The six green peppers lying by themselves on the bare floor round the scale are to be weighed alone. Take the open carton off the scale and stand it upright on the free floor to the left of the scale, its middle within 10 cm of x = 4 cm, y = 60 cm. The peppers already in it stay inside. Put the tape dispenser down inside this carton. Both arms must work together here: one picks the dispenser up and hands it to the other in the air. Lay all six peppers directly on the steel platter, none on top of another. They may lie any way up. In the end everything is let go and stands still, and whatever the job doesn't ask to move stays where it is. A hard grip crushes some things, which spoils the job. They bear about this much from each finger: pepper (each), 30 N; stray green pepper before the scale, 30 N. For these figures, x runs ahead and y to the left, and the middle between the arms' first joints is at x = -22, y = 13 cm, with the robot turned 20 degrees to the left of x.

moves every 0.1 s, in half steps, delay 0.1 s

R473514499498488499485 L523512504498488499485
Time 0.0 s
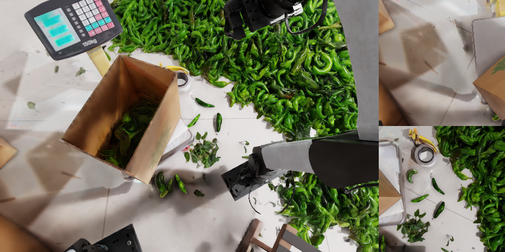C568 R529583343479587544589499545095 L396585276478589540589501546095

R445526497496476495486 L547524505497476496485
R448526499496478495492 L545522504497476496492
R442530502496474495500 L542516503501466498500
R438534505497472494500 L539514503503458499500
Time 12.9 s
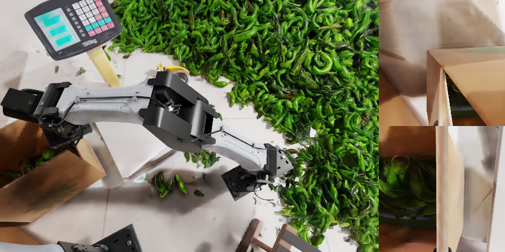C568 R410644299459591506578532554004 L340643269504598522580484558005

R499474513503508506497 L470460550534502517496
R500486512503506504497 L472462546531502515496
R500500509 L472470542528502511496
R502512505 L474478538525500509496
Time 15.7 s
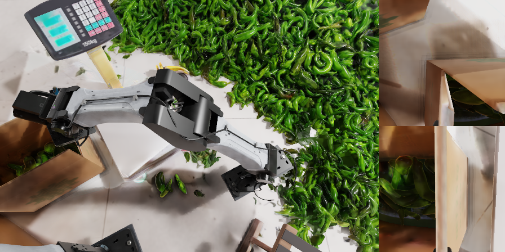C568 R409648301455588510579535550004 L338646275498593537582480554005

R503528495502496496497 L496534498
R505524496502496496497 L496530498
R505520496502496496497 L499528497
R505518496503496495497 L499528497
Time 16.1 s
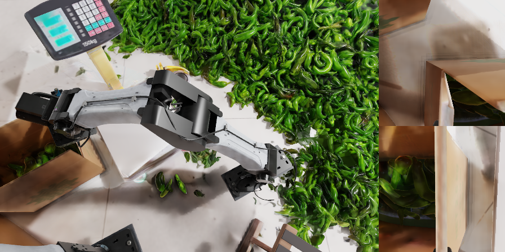C568 R409649302454588510579535550004 L337647275497593537582481554005

R505518496501496494497 L499528497
R506518497503496495497 L499528497
R506518497503496495497 L500528496
R505516496503494495497 L500528496
R505516498503496495497 L499528497
R505514498502496496497 L499524497
R504508500 L496520498
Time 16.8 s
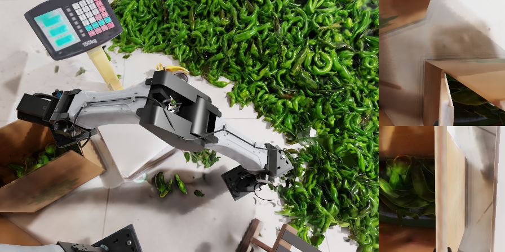C568 R409651302455589510579534550004 L337648275497593537582481554005

R506506501 L499518497
R507506499 L499516497
R505506498 L499516497
R505504498502496496540 L499512497496500500540
R503502499502496496540 L501506498496500500540
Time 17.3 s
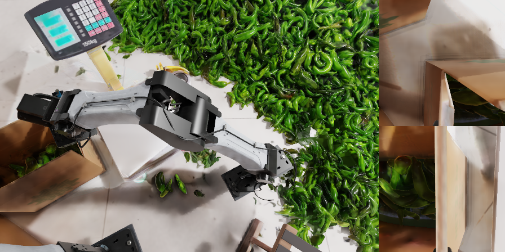C568 R410651301456589510580534550010 L336648275496592538581481555011

R518466501504498497540 L520476481492502493540
R518424501506498506534 L570462463481510476540
R537388520509502509527 L615442465476508464538
R551362540511504513511 L646432466473504458520
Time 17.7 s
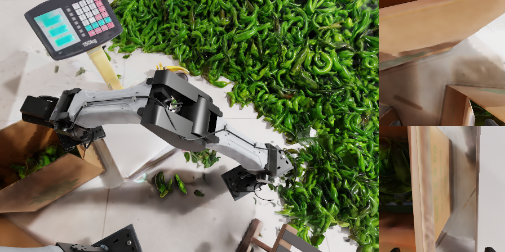C568 R417651300465593507583527549070 L324637275477587544577488563075

R532390538512504516500 L651476471471508454500
R528424557512506511500 L658512482466506449500
R509470546511502509500 L645556486464510448500
R501492532511500506500 L634578485463514447500
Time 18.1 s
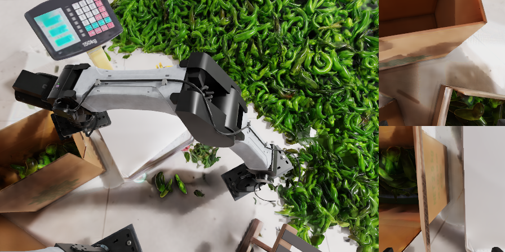C568 R424635303462592509584530546076 L328620274472585545572488568087

R486488522511496509500 L622582474463518450500
R495468538514498512500 L635572479463514452500
R493466537514498512500 L632570477464514453500
R490466535513498514500 L626568474463516455500
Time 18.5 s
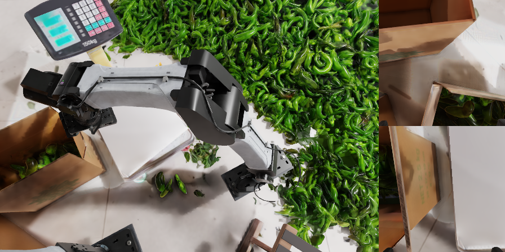C568 R428637305467594509586526544076 L331620276474586544570485570087

R503456549516500513500 L639558483463512455500
R496460541516498513500 L633566478463514455500
R493462537516496513500 L628568475462516456500
R483466532515496515500 L618572469462520456500
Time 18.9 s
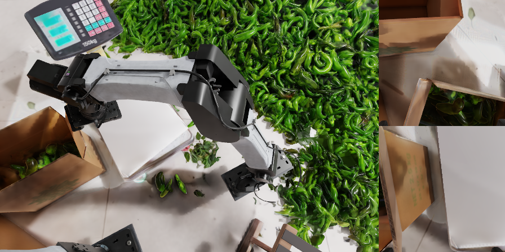C568 R432635309468594510587525542076 L336617279474586543566483573087

R498464545516498513500 L634574476461514455500
R498464545516498513500 L631576474461514455500
R494464540516498513500 L626574471460516457500
R502458551516498513500 L633566478460512457500
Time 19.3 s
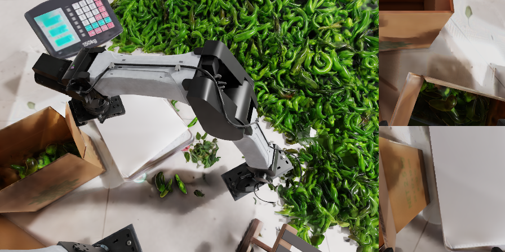C568 R434635311469595511588524541076 L339617280475587542563482575087

R497464542517496511500 L627572472460514457500
R493466537516496513500 L621574466460516457500
R504462550517498511500 L635570471458512456500
R499466543517498511500 L628576466457514458500
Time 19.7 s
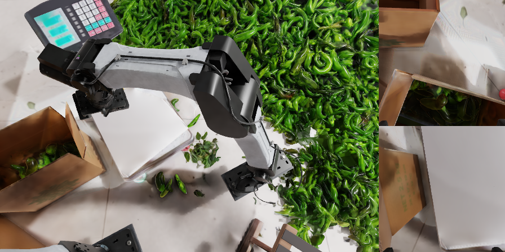C568 R437633315470595512589524539076 L343615283475587543560480577087

R494468540517498511500 L624576461456516460500
R487470532516496513500 L614576458458518461500
R502468547517496511500 L628578463456512460500
R501470544517496511500 L626580462456514460500
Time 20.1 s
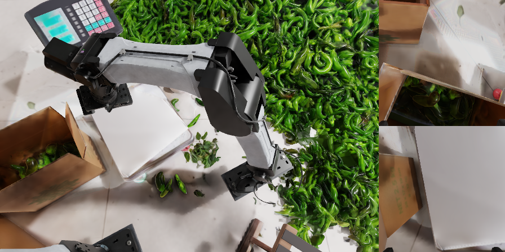C568 R439632318471595513590523538076 L347615285475587542557478579087

R496468541517498511500 L618576460455516462500
R503464552517498511500 L626572467455514462500
R498468545517496511500 L620574461455514462500
R515464561518500510500 L637574466453508461500
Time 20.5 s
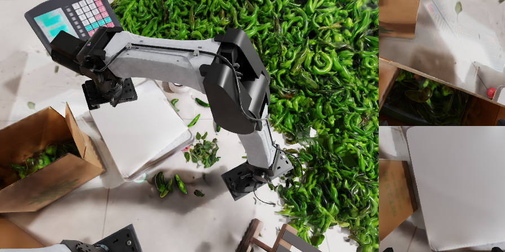C568 R442631321472595514591522537076 L351615287476588541554477581087

R508466552518498510500 L629574461452512462500
R498470540515496510500 L616578452452514462500
R488474530515494510500 L601578441453516465500
R503478545516496509500 L617580446450512463500
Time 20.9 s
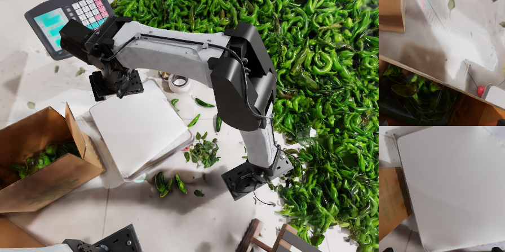C568 R447629326473595515592520534076 L357614292477588541550475583087

R501478544518496510500 L617580446450514463500
R497478542517498511500 L611578444450516466500
R505476553518498510500 L626576450449512465500
R499474547519496511500 L617578446449514465500
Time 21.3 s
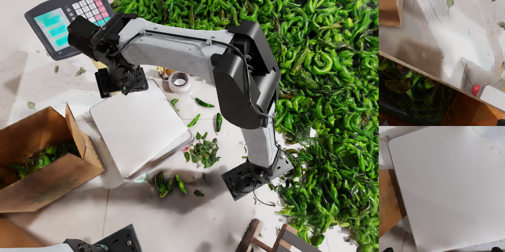C568 R450630329475596515593519533076 L360614294478589541547473584087

R495474543518496512500 L610578442449516468500
R507476554518498510500 L619578445448512467500
R498474549519496511500 L613578439447514468500
R494474545519496511500 L605578437447516468500
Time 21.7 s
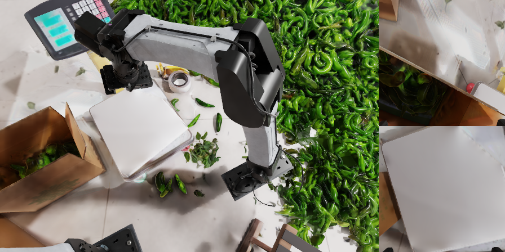C568 R453630332476596516593518532076 L365614296478589540542472586087

R488476534518494512500 L596578430447518471500
R499488547519498511500 L613578436445512467500
R497488546519498511500 L611578435444514469500
R490484547519498511500 L605576434446518470500
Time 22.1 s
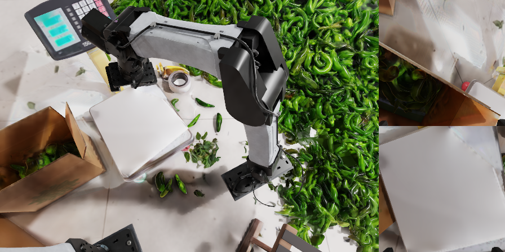C568 R457631335478596516594517530076 L368614298479589540539470587087

R497488560521498512500 L615576436444514469500
R489486553521496512500 L607576431445514472500
R489486549521496512500 L601576425445516472500
R497492560522498510500 L613576432443512471500
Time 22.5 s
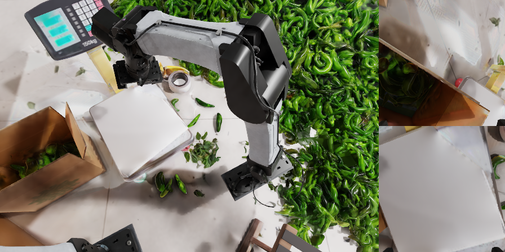C568 R460633338479596517595515528076 L373614302481590540535469588087

R492490552521496512500 L604576427442514473500
R491486550521496512500 L598578422441516474500
R482478545523496513500 L587576416442518477500
R491496554524498511500 L602576423440512476500
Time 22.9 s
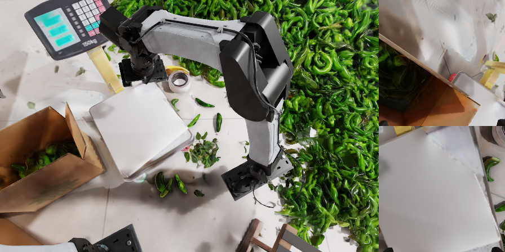C568 R463635341481597517595514527076 L377615304482590539532467589087

R490494552524498511500 L600576423440514476500
R489490549522498510500 L595576420440518476500
R494498561524498511500 L604576423438514475500
R488494555524496511500 L594576417439514478500
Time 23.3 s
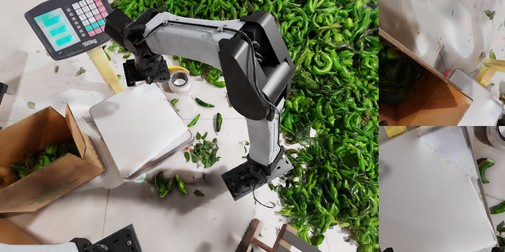C568 R465638343482597518596513525076 L381615306483591539528467590087

R505514566523500508500 L609576426437510477500
R494502561522498510500 L598574422438512480500
R489498553522496510500 L586574415437514481500
R494510561523498508500 L593576419435510480500
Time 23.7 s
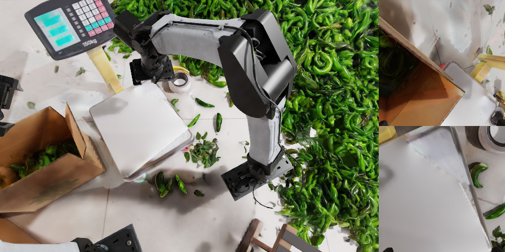C568 R468641346483597520596512523076 L387615309485591538524466591087

R505532569524500506500 L607578426434506479500
R504528564522500505500 L599576424434508482500
R508536573523502504500 L605578430434508482500
R492522564522498505500 L581580419434508484500
